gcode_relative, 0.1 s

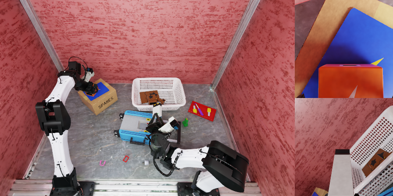R 297 -102 218, 100 -4 1, -2 -63 -78, 20. L 550 318 147, 47 -15 -87, -29 -96 0, 81. Camera -135 -45 882, 64 -1 -77, 1 -100 1

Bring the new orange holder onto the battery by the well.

T1 G91 G1 X0.0 Y0.0 Z0.0 A0.0 B0.0 C0.0 S8.6
T2 G91 G1 X0.0 Y0.0 Z0.0 A0.0 B0.0 C0.0 S77.4
